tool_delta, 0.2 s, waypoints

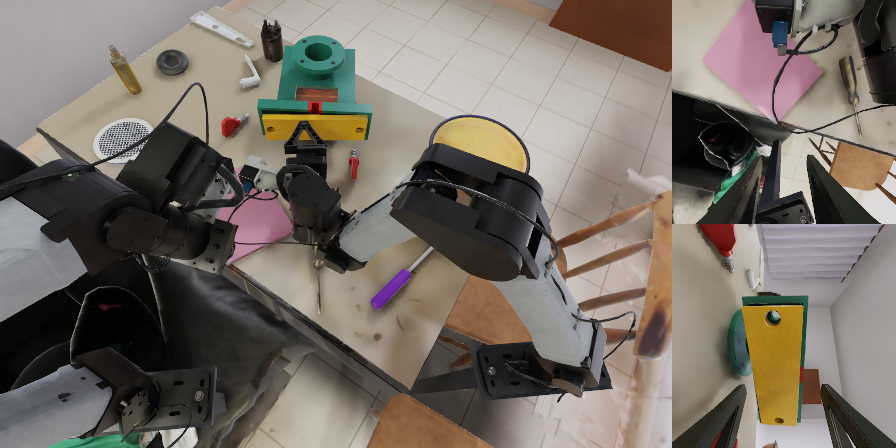R -38 498 431, -9 -1 100, 1 -100 -1, 77. L -161 481 211, 9 95 30, 96 0 -29, 47. Camera 605, 4 89 46, 100 -4 0

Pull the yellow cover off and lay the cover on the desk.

R502491505501502499501 L500500500500500500501
